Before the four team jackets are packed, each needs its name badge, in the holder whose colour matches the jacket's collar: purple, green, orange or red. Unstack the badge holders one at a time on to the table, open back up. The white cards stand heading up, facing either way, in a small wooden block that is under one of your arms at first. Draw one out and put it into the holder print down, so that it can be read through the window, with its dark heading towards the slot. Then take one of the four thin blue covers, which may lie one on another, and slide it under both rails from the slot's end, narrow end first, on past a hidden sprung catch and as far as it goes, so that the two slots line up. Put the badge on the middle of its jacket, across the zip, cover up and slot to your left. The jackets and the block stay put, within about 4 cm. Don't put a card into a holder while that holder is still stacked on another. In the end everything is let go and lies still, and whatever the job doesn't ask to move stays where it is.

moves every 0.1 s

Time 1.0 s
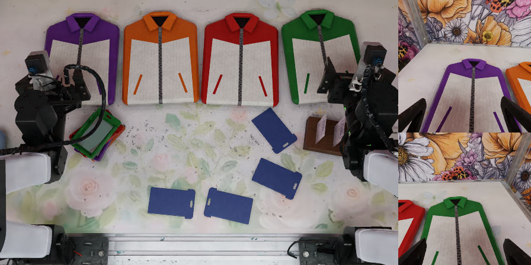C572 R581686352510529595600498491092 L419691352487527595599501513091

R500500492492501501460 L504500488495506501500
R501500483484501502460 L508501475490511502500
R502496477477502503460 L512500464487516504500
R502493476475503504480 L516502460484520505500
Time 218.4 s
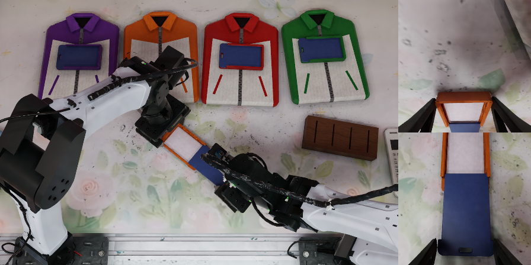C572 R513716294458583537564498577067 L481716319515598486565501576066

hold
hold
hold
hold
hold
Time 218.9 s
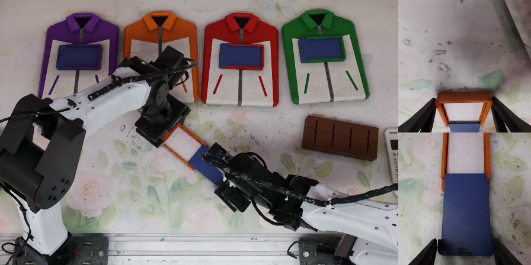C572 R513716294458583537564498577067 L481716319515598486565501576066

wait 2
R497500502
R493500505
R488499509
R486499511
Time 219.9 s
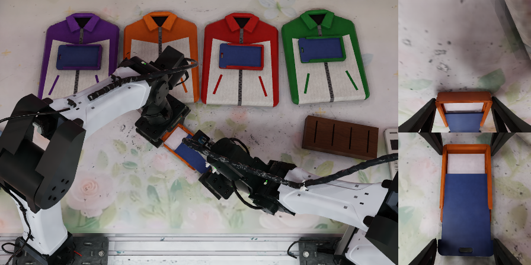C572 R505716300458583537564499577067 L481716319515598486564501576066

R486500511
R488500509
R490500507
R491500507
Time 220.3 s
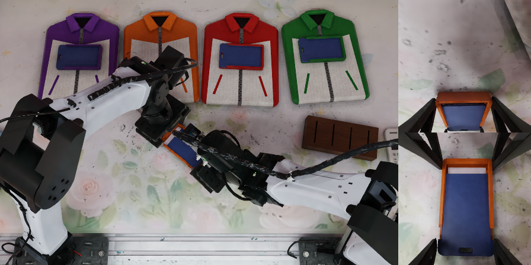C572 R500716304458583536564499577067 L481716319515598486565501576066

R492499507
R495499504
R495499504
R495499504
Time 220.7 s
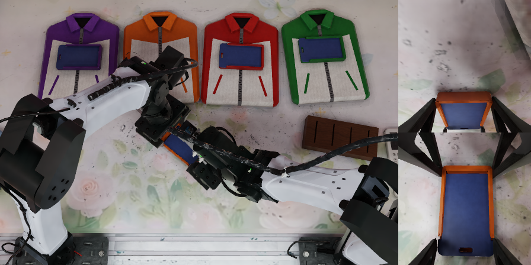C572 R498716306458583536564499577067 L481716319515598486565501576066

R493499506
R495499505
R496499504
R498499503
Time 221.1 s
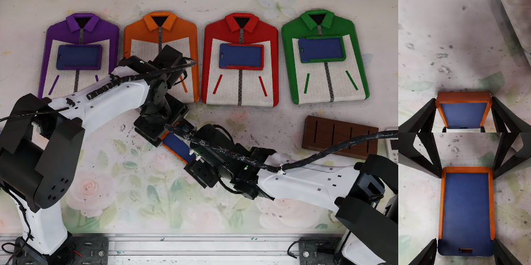C572 R497716306458583536564499577067 L481716319515598486564501577066

R498499502
R498499502
R498499502
R498499502
R498499502
R498499502
R498499502
R498499502
R498499502
R498499502
R498499502
R499500501501500500524
R500500500501500500524
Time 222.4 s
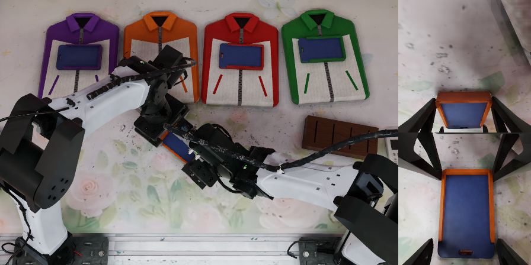C572 R497716307458583536564499577076 L481716319515598487564501577066

R504495497500500500514
R510491493 L498500501
R516481488 L497500502
R521472484 L497500502
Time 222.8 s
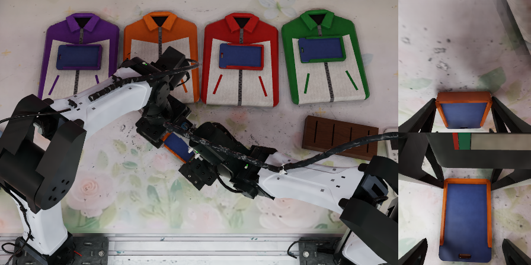C572 R496712307456582537564499577090 L482716318515598486565501576066

R528470483498502497500 L498500502
R535477482496503494500 L498500502
R546487480493505491500 L499500501500500500524
R554492479491506489500 L499499501500500500524
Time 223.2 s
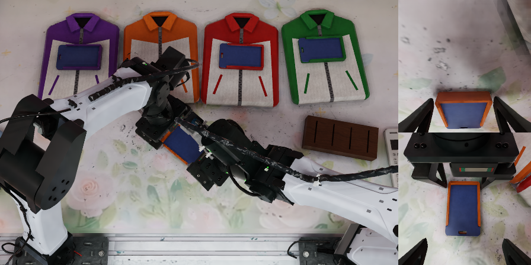C572 R502700305455581539565499576090 L482716318515598486565501576080

R552496479492506490500 L499499501500500500517
R554499477491507489500 L500496500
R556502474490507489500 L502492498501500502500
R556505475490507488500 L503490497
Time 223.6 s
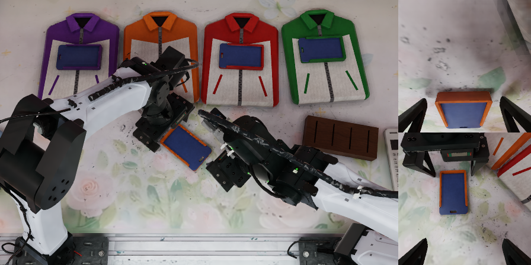C572 R513693303460583540569499572090 L482716318515598486565501576089

R557504474490507489500 L510488491503499505500
R558504473489507488500 L518486487506499507500
R554506473489506489500 L520485486507499507500
R550507473489505489500 L522484487509498507500
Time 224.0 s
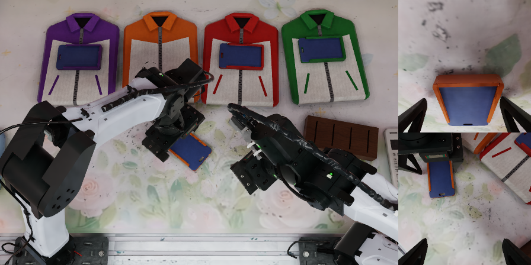C572 R525689300467586540575498566090 L487716312509599487568504574089

R543507474490503490500 L519484491510496507500
R538507476490502491500 L518485493510495507500
R529507479492501493500 L514485497509495506500
R519507481493500494500 L511488499508495505500
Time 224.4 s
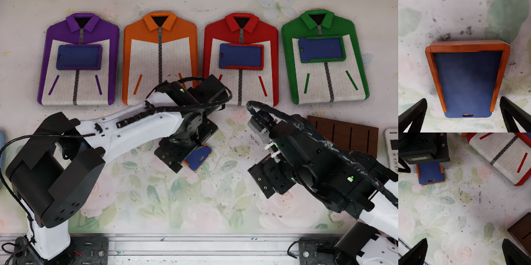C572 R534688298473589537578497563090 L493715308504600492567503574089

R512507483494498496500 L508491500507495505500
R510507485495498497500 L507493499507496505500
R508506487495499497500 L508494499506497504500
R508505487495499497500 L505497501505497503500
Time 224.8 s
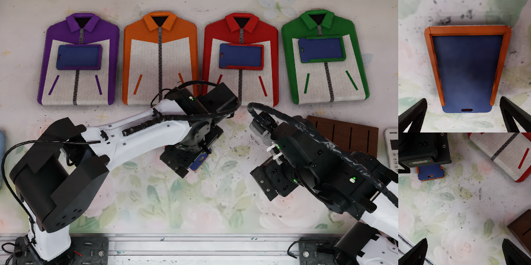C572 R535689296474590536577497564090 L495715306501600496566502575089

R507506488496499498500 L503500504504498502500
R505504491497499499500 L501501505504498502500
R503504494 L501503505503498502500
R502505496 L501505505503498502500
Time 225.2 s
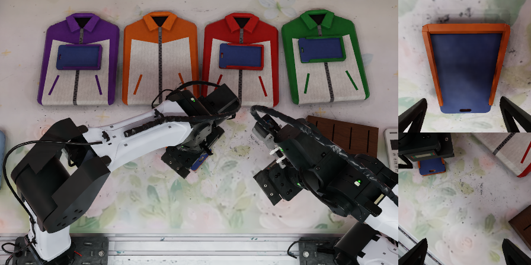C572 R536689294474590534577498564090 L495715306501600497565502576089

R502506498 L501504504503499502500
R502505499 L500502503503499502500
R501503500 L500500503503499502500
L499500502503499502500
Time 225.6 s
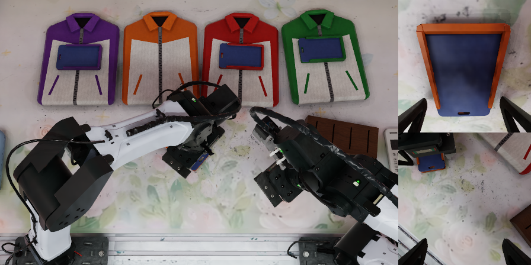C572 R537690294475591533577498564090 L496716306501600497565502576089

L499500502503499502500
L499500502502499502500
hold
hold
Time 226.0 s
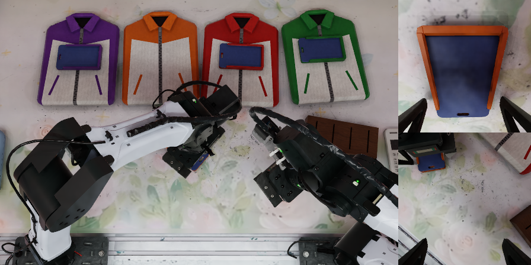C572 R537690294475591532576498565090 L496716307500600499565501576089

hold
hold
hold
hold
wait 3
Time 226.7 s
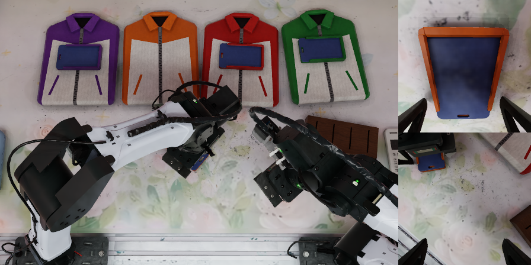C572 R537690294475591532576498565090 L495717307499600499564501577089

L501499500500500500467
L501499501500500500466
L501499501500500500482
L501499500500500500491
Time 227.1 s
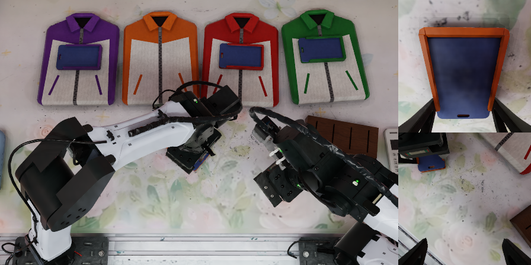C572 R537690294475591532576498565090 L495717307499600499564502577066

L501499500501500500490
L501499500501500500490
L500494500
L500488501
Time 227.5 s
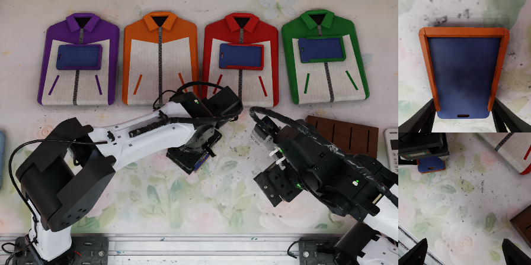C572 R537690294475591532576498564090 L495716307498600499564502576066

L499474501
L500461501
L493460512501504499490
L486464522502509499490
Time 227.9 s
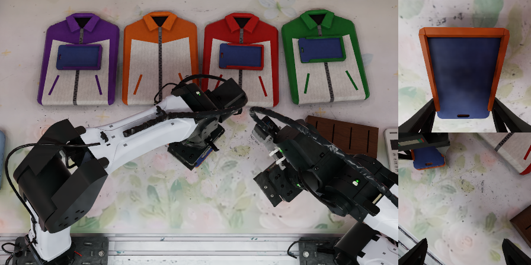C572 R537690294475591532576498564090 L497709308499600499565502576066

L479475532502514500490
L474483538501517501490
L475488540502519501490
L476494539501520501490
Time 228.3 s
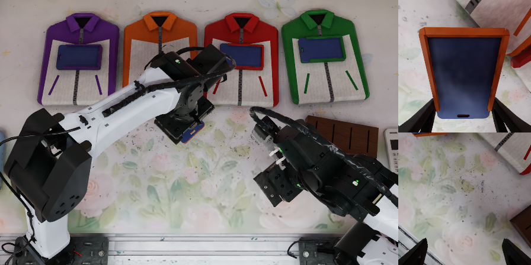C572 R537690294475591532576498564090 L491703320500600501572499570066

L476499538501521502490
L477500539500522502490
L484499527501517501490
L485498528501517501490
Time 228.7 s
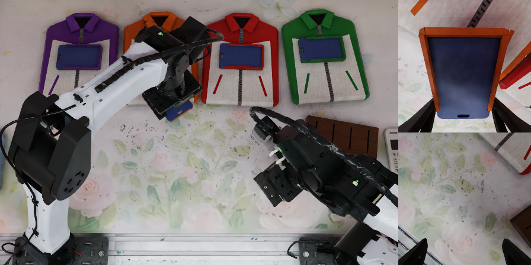C572 R537690294475591532576498564090 L484703332499600502581500558066

L482497530501518501490
L481497539502519501490
L483498530502514501490
L482498529501515501490
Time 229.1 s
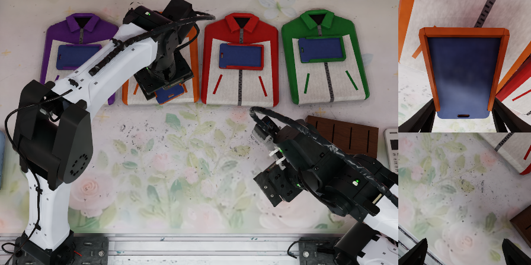C572 R537690294475591532576498564090 L479702343499600503589500546066

L482498530501517502490
L481497538501519501490
L483498528501514501490
L487499514500533502490
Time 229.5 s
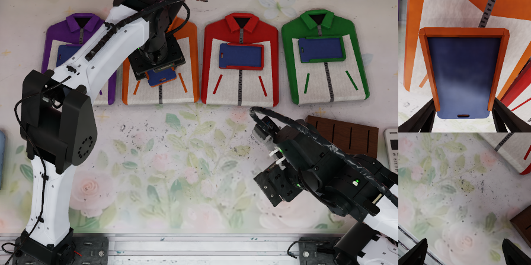C572 R537690294475591532576498564090 L474702353499600504594500534066

L494499502500554503490
L500499500500572503490
L501499502501580503490
L502499503502584503490
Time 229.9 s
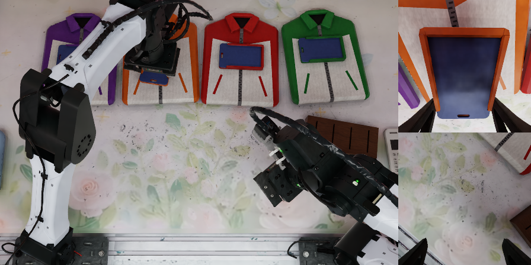C572 R537690294475591532576498564090 L473702352498600503599502483066

L502499504502587503490
L502499504502588503490
L502499504502588503490
L496498518502569502490
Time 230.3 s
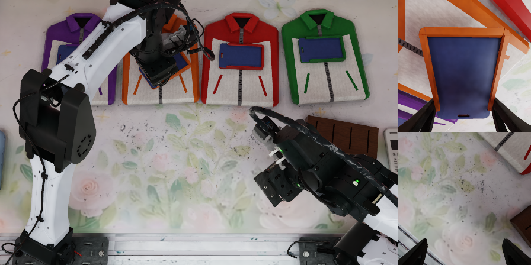C572 R537690294475591532576498564090 L473702353499600503548503413066

L489498531502551501490
L484498542503535500490
L478503542502527500490
L476507537501523501490
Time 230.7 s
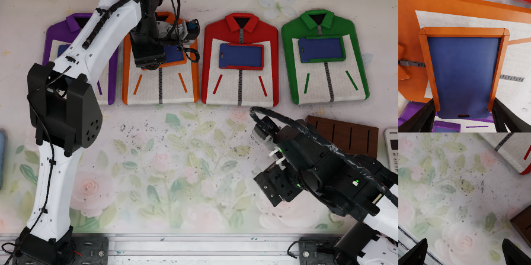C572 R537690294475591532576498564090 L470702364500600506518506402066

L485511523500521500490
L493514512499519500490
L498513502499513500490
L502512502501506499490
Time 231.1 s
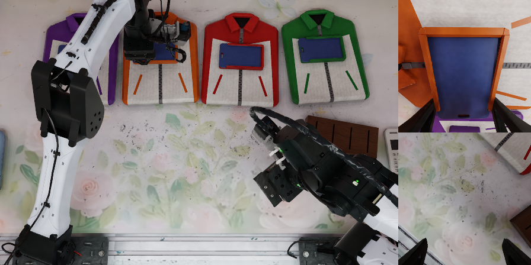C572 R537690294475591532576498564090 L465707369499600504502504400066

L503511502502501498490
L503509503503498498490
L505500507505498497490
L505495509506499497490
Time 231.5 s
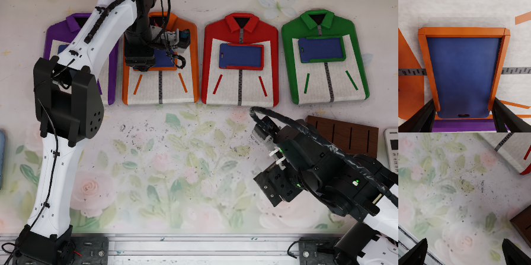C572 R537690294475591532576498564090 L464711367497600501502501400066

L505495508505499497490
L505495508505499497490
L505495508505499497525
L505495508505499497525
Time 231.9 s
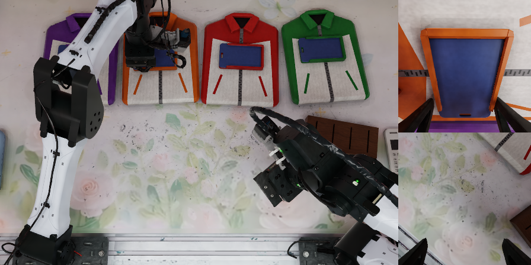C572 R537690294475591532576498564090 L464712368498600503503503400081

L505494507504500497517
L503492503503500498500
L503492502
L502493500
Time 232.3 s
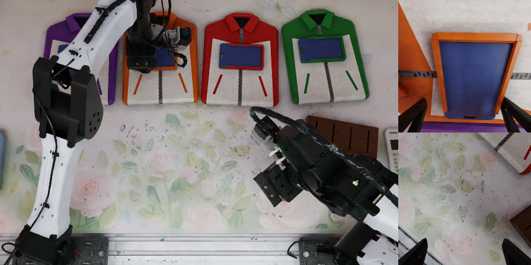C572 R537690294475591532576498564090 L465711370499600506503506400089

L502488500
L501485499
L500478498
L500473497
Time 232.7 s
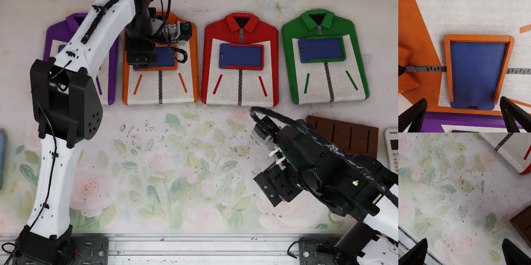C572 R537690294475591532576498564090 L466706371501600509503509400089

L498473492
L496475487496500501500
L492475477495500501500
L490466471495500501500
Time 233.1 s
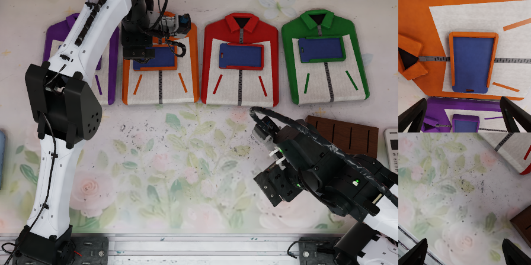C572 R537690294475591532576498564090 L466699370501600509503509400089

L488462464497500501500
L487463461
L489480469497500501500
L495494486
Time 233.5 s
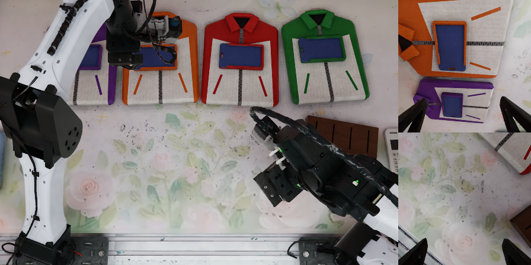C572 R537690294475591532576498564090 L462684359501600509503509400089

L499506497
L499512498496500501500
L499512498496500501500
L499512498496500501500
L499512499496500501500
L499511499496500501500
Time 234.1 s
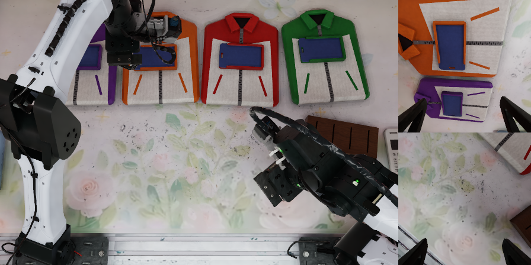C572 R537690294475591532576498564090 L462684358501600509503508400089

L499510499497500501500
L499505499
hold
hold
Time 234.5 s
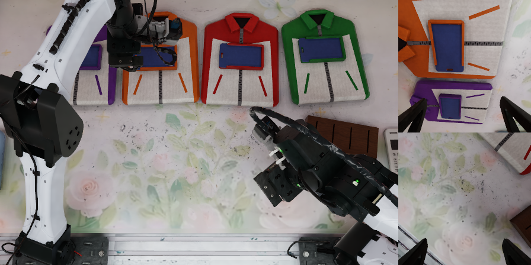C572 R537690294475591532576498564090 L462687358500600506503506400089

hold
hold
hold
hold
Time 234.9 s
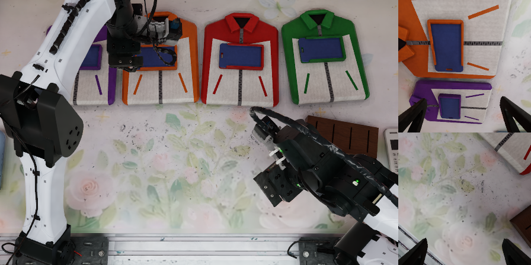C572 R537690294475591532576498564090 L461687358500600506503506400089

hold
hold
hold
hold
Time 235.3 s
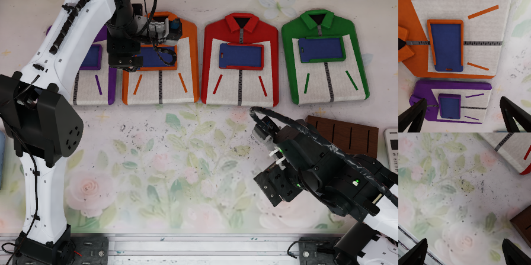C572 R537690294475591532576498564090 L461687358500600506503506400089

hold
hold
hold
hold
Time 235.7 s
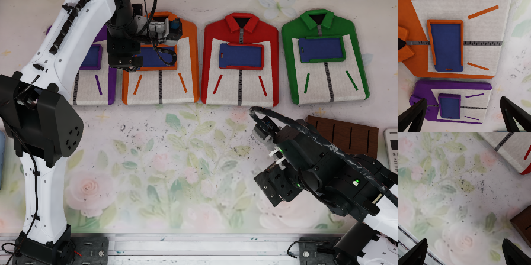C572 R537690294475591532576498564090 L461687358500600506503506400089

done
